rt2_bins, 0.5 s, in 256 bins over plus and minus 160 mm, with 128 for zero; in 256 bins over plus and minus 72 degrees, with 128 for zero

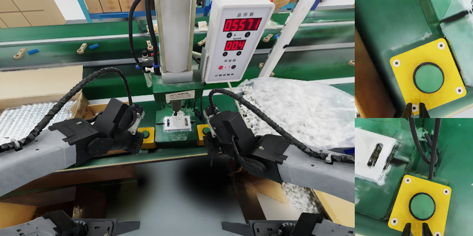R 295 -98 78, 63 22 -74, 36 -93 3, 13. L 279 163 71, 44 -13 -89, -31 -95 -2, 9. Camera 47 11 545, 57 1 -82, 1 -100 -1

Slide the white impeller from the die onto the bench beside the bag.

0 123 181 170 146 86 119 86 129 179 120 131 146 160 127
